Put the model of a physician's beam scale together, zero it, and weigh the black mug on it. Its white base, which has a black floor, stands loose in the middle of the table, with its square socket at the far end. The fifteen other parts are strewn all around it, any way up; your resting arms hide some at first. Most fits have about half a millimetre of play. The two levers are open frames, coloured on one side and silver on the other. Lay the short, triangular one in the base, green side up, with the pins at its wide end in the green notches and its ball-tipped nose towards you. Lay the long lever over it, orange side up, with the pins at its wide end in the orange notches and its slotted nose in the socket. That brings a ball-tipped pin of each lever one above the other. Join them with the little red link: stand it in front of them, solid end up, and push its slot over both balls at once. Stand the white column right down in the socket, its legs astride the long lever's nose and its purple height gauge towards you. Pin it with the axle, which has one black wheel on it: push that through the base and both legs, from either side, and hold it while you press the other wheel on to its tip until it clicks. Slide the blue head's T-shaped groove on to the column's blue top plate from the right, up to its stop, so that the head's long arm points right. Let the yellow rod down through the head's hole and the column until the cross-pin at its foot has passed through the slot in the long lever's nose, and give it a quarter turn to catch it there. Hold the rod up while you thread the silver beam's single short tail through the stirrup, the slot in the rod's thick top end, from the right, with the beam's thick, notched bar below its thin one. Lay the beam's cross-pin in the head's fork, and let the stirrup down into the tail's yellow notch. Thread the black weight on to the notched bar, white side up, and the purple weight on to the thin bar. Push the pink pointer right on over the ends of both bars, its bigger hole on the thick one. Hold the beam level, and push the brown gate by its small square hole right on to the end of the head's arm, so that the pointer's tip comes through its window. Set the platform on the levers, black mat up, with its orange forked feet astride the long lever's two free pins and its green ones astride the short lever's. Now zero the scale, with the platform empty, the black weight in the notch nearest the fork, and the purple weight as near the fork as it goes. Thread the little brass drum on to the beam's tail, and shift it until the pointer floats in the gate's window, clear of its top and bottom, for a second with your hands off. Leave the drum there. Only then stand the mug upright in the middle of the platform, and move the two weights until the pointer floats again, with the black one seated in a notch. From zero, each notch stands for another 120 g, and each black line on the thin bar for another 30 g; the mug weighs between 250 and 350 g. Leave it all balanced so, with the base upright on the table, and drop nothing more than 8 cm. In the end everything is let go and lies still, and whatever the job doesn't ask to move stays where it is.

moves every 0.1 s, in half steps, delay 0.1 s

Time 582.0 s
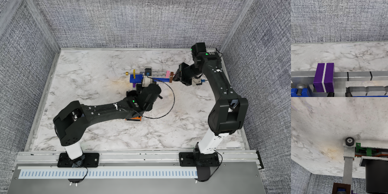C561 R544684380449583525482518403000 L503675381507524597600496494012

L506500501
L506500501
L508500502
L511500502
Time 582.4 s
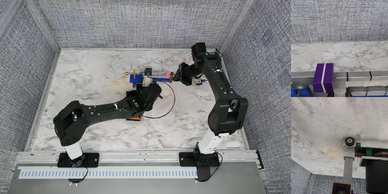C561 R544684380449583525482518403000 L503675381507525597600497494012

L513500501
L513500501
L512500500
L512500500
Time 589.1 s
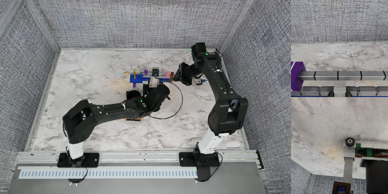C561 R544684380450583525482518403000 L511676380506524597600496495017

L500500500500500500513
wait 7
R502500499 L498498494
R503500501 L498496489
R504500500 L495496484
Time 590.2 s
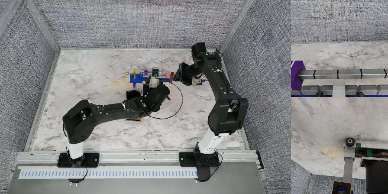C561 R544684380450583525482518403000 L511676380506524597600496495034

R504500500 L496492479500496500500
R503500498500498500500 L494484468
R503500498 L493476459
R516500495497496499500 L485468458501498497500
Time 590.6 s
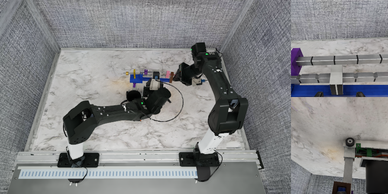C561 R544684380450583525482518403000 L512678377506525597600498495034

R526500493 L476458459502500496500
R536490489496498500500 L463450472
R538478489497498499500 L456446483504498495500
R527450490 L452448493
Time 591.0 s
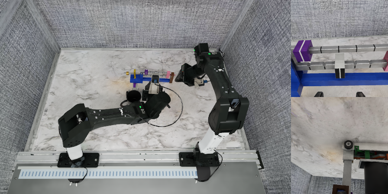C561 R548685380450583523481516403000 L510675371507525597600497493034

R515432490 L450454496
R506420491 L451454498
R505420490497498499500 L449456502
R497430492496500500514 L460466504
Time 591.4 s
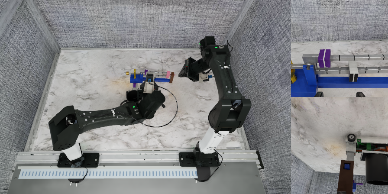C561 R550674381450582526481518404000 L504670370508524597600495493034

R490442492496500500509 L473476503
R490464488494500499506 L487486501
R480478487493500500521 L489492502
R470488483493500500523 L489490502
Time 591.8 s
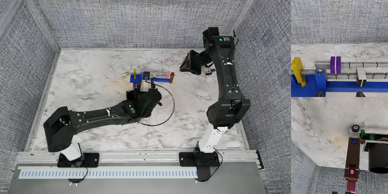C561 R549665382449582527481520404014 L501667370507523597600495494034

R466488488496500500512 L489490502
R478490492 L489488502
R483490496 L491488501
R486490497 L496492500
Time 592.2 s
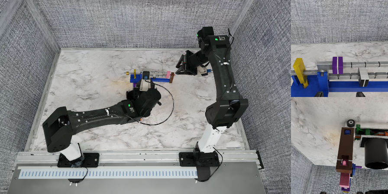C561 R544664380448582524482517403031 L500667370507524597600496494034

R483490496
R483488499
R486488500503500498500
R487486501
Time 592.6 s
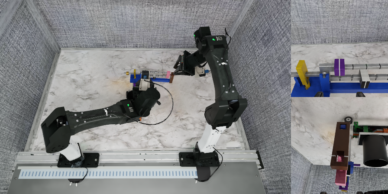C561 R541664379448582523482515403031 L500666370507524597600496494034

R492488503
R498492504
R502494506
R503496505
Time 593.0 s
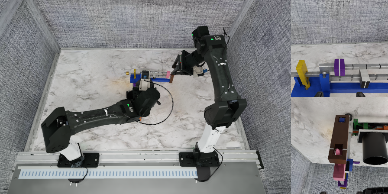C561 R539663379447582523483516403031 L500666370507524597600496494034

R503496505
R503496505
R502496503
R501496502
hold
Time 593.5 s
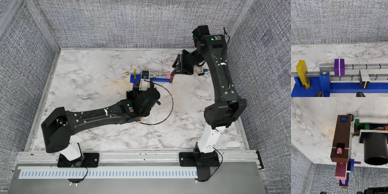C561 R539662379448582524482517403031 L500666370507524597600496494034

hold
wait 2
L506502513
L510502527503500501500
L513506535
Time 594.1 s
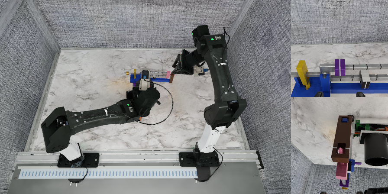C561 R540662380449582524482518403031 L500666371507524597600496494034

L517508537504500502500
L519500526
L517490515
L516486506504502495500
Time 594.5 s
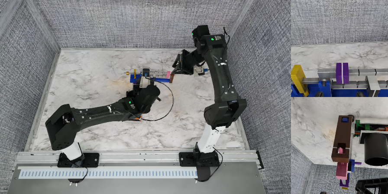C561 R540662380449582524482518403031 L500669376505524597600499495034

L513486506504502495500
L512486504
L512488504
L509492503
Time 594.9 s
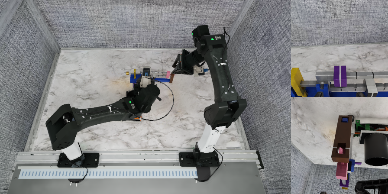C561 R540662380449582524482518403031 L501668376506523597600498495034

L509498506
L505502508
L502504511
L500502512
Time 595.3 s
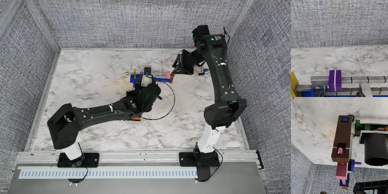C561 R540662380449582524482518403031 L502668377506522597600497494034

L499502510
L502500506
hold
L499500503
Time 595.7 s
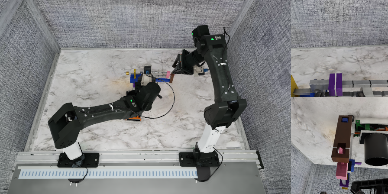C561 R540662380449582524482518403031 L502668378506522597600497494034

L499502503
L500502504
L500502504
L500502504
hold
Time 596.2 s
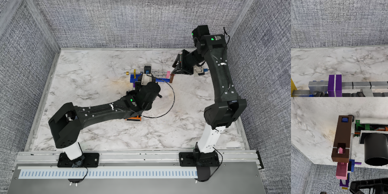C561 R540662380449582524482518403031 L502668379506522597600497494034

L499500503
L500500504
L500500504
L500500504
L500502504
L500502504
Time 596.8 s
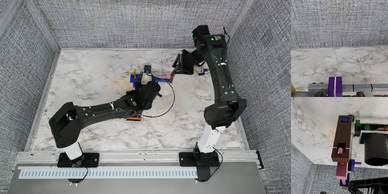C561 R540662380449582524482518403031 L502668380506522597600497494034

L500502507
L500500504500500500486
L502500503500500500485
L503500501500500500492
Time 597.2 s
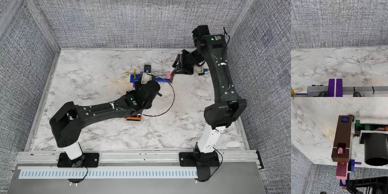C561 R540662380449582524482518403031 L502669381506522597600497494024

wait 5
L502500499
L503500498
L503500498
L503502498
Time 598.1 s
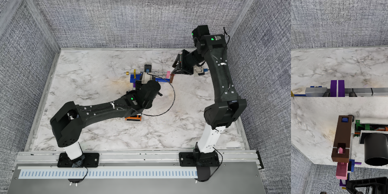C561 R540662380449582524482518403031 L502668381506522597600497494020

L505502497
L505502497
L505502497
L503502498
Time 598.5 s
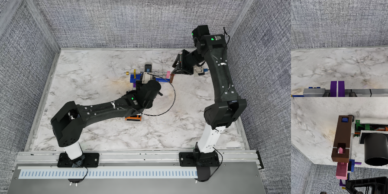C561 R540662380449582524482518403031 L503668381506522597600497494020

hold
L503502498
hold
L503502498
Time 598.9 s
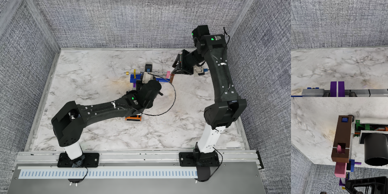C561 R540662380449582524482518403031 L503669381506522597600497494020

L503502498
L505502497
L505502497
L507504496
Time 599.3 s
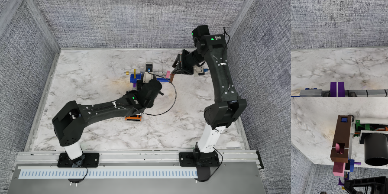C561 R540662380449582524482518403031 L504668382506522597600497494020

L508504495
L510504493
L510506493
L510506493
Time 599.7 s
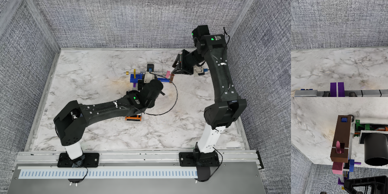C561 R539662380449582524482518403031 L505668382506522597600497494020

L510506493
L509506492
L507504493
L507504493
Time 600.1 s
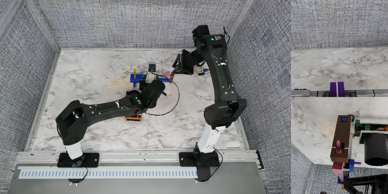C561 R539662380449582524482518403031 L507669382507522597600498494020

L508504495
L507504493
L506506494
L503506493
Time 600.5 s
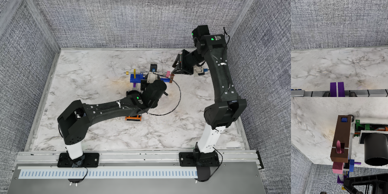C561 R539662380449582524482518403031 L508669382507522597600498494020

L503504493
L503504493
L503504493
L503504493
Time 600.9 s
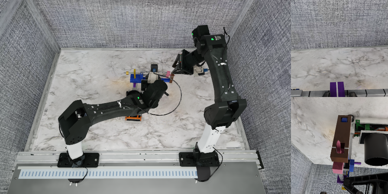C561 R539662380449582524482518403031 L509669382507522597600498494020

L500506493
L500504493
L500504493
L500504496
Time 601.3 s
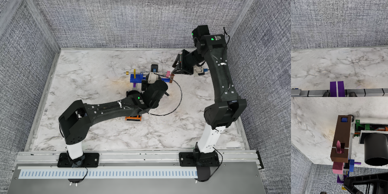C561 R539662380449582524482518403031 L509669381506522597600498494020

L499504498
L499502498
hold
hold
